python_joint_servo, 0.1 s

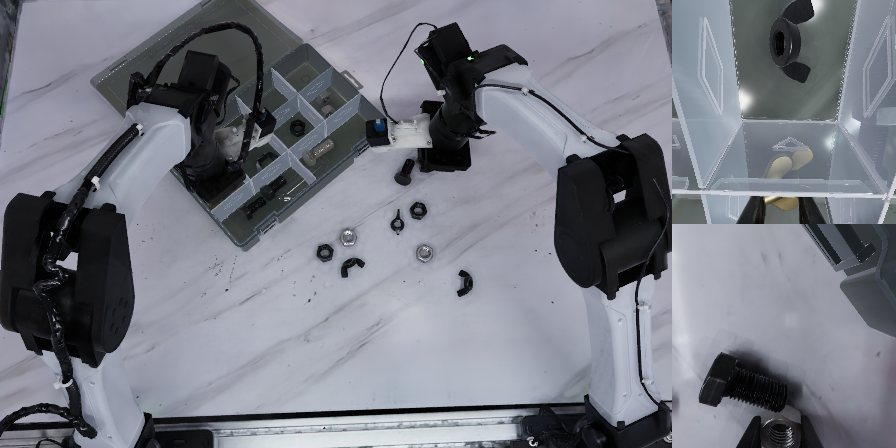R joints 21 133 104 -56 -11 -68, 418 -114 16, 0 20 -98, 100 -2 0, 23. L joints -15 117 84 -54 0 36, 380 204 41, 6 -1 -100, -77 -63 -4, 24. Camera 12 40 901, 33 -1 -94, -4 -100 0
right.servo_j([0.366, 2.317, 1.810, -0.984, -0.186, -1.191])
right.gripper.move(0.023)
left.servo_j([-0.265, 2.043, 1.471, -0.939, 0.001, 0.627])
left.gripper.move(0.024)

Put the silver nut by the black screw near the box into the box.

right.gripper.move(0.008)
left.servo_j([-0.264, 2.039, 1.482, -0.956, 0.009, 0.627])
left.gripper.move(0.023)
